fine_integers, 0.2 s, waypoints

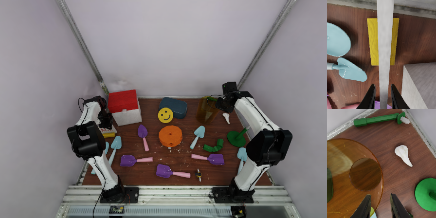R 469 -329 191, 45 -21 -87, -51 -86 -6, 27. L 380 437 98, 1 -1 -100, 99 14 1, 26. Camera -49 63 800, 64 1 -77, 0 -100 -1
46877,-32928,19078,28471,-8134,7804,2674,37955,43748,9825,20491,23612,-75,2622

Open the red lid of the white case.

46878,-32930,19084,28467,-8136,7824,2654,38054,43524,10381,20479,23568,-22,2664
